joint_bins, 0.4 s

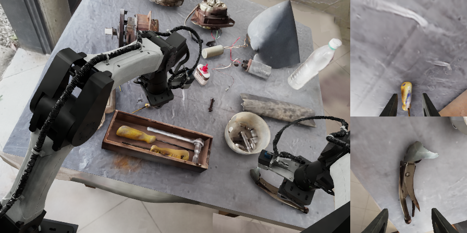R joints -33 88 57 -55 -1 -101, 224 -376 74, 7 -3 -100, 92 -37 7, 58. L joints -27 132 108 -59 3 29, 417 10 32, 7 -11 -99, -82 -57 1, 33. Camera -3 3 717, 49 -7 -87, 16 -97 17

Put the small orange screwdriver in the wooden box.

128 128 128 128 128 128 159 128 128 128 128 127 128 93
